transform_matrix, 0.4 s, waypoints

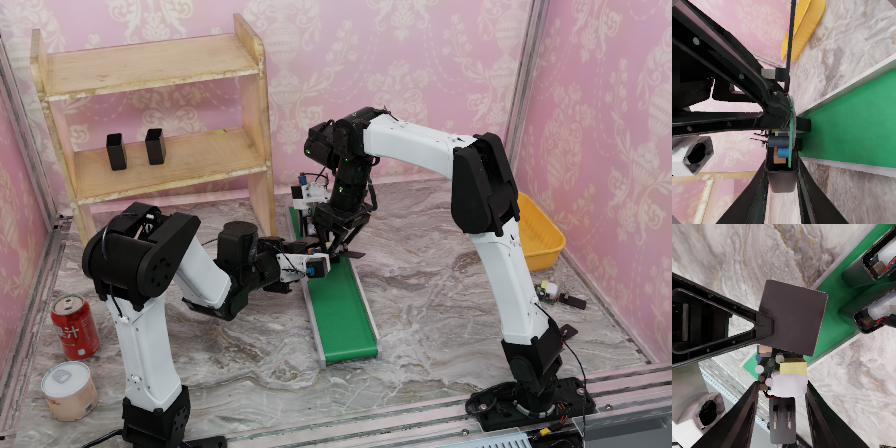R 306 -25 151, -9 24 -97, 66 -71 -24, 49. L 330 33 127, 63 -74 -23, -41 -5 -91, 28. Camera -587 152 852, 80 -16 -58, -20 -98 0
right matrix: 0.743 0.663 -0.089 0.306 0.662 -0.710 0.238 -0.025 0.095 -0.236 -0.967 0.151; gripper: 0.049
left matrix: -0.666 -0.407 0.625 0.330 -0.666 -0.055 -0.744 0.033 0.337 -0.912 -0.234 0.127; gripper: 0.028

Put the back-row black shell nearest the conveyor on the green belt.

right matrix: 0.741 0.665 -0.094 0.313 0.666 -0.709 0.230 -0.027 0.086 -0.233 -0.969 0.147; gripper: 0.043
left matrix: -0.664 -0.410 0.625 0.330 -0.666 -0.055 -0.744 0.033 0.339 -0.911 -0.236 0.127; gripper: 0.022
